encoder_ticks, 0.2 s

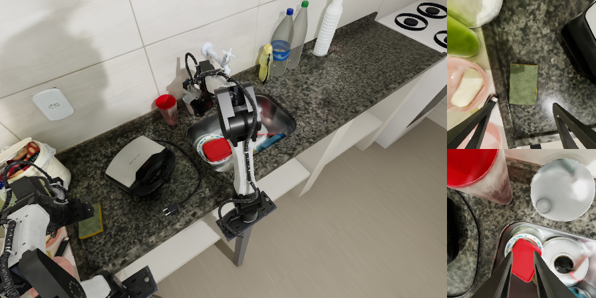R joints -15 110 85 -44 -15 -27, 438 -302 231, 39 16 -91, 27 -96 -5, 33. L joints 7 75 48 -44 6 14, 275 245 224, 33 -7 -94, -15 -99 2, 94. Camera -211 -8 967, 49 -30 -82, -55 -84 -1
1878,3304,3012,1547,1879,1739,33,2124,2902,2596,1542,2116,2212,94

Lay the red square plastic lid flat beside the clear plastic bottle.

1828,3202,2842,1699,1823,2009,38,2109,2931,2532,1641,2109,2224,94
